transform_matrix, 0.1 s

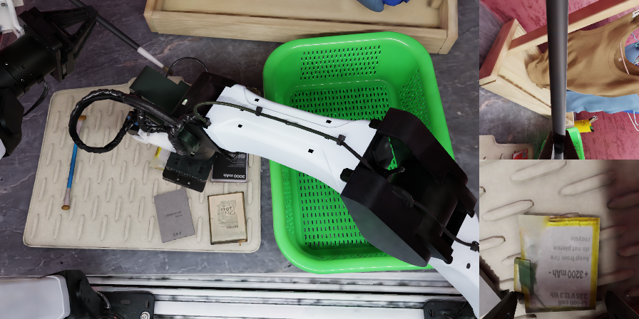R 257 154 21, 7 24 -97, 96 -29 0, 83. L 410 288 207, 80 -57 -19, -6 -40 91, 10. Camera 7 11 705, 34 9 -94, 3 -100 -8
right matrix: 0.278 0.958 0.073 0.257 0.927 -0.287 0.243 0.154 0.253 0.001 -0.967 0.021; gripper: 0.083
left matrix: 0.599 -0.065 0.798 0.410 0.716 -0.403 -0.570 0.288 0.358 0.913 -0.195 0.207; gripper: 0.010

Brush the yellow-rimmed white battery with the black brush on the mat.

right matrix: 0.278 0.958 0.073 0.257 0.927 -0.287 0.242 0.154 0.252 0.000 -0.968 0.020
left matrix: 0.600 -0.065 0.798 0.410 0.716 -0.402 -0.571 0.288 0.358 0.913 -0.195 0.207; gripper: 0.000
